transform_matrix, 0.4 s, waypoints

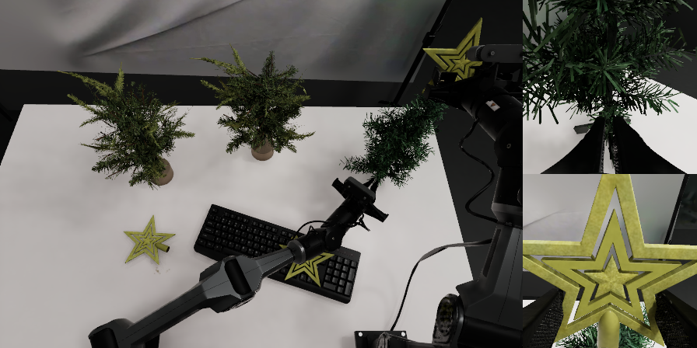R 455 -359 493, 91 1 -41, 1 -100 -1, 68. L 418 -312 104, 75 -64 -16, -65 -76 0, 6. Camera 1 -4 978, 45 0 -89, 1 -100 1
right matrix: 0.412 0.011 0.911 0.455 -0.001 -1.000 0.012 -0.359 0.911 -0.006 -0.412 0.493; gripper: 0.068
left matrix: 0.123 -0.648 0.752 0.418 -0.105 -0.762 -0.639 -0.312 0.987 0.000 -0.162 0.104; gripper: 0.006

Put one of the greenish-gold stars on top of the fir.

right matrix: 0.359 0.024 0.933 0.476 0.013 -1.000 0.021 -0.373 0.933 0.005 -0.359 0.494; gripper: 0.027
left gripper: 0.000
